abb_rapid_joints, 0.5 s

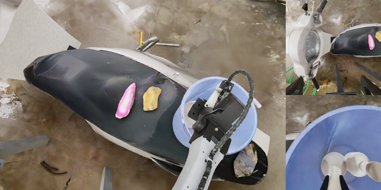R joints -15 116 82 -28 -2 -13, 470 -354 1061, 46 -9 -89, -5 -100 8, 18. L joints 12 77 99 -84 6 12, 275 271 1321, 48 -1 -87, -3 -100 -1, 93. Camera 280 -104 1853, 16 -6 -99, 44 -89 13
T_ROB_R: MoveAbsJ [-15.3,116.4,81.9,-27.9,-1.7,-12.8], vmax, fine, tool0;
T_ROB_R: g_MoveTo 17.5;
T_ROB_L: MoveAbsJ [12.2,76.7,99.0,-84.0,6.3,12.4], vmax, fine, tool0;
T_ROB_L: g_MoveTo 93.2;

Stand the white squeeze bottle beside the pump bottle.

T_ROB_R: MoveAbsJ [-15.7,116.9,82.0,-29.7,-2.3,-12.9], vmax, fine, tool0;
T_ROB_R: g_MoveTo 0.0;
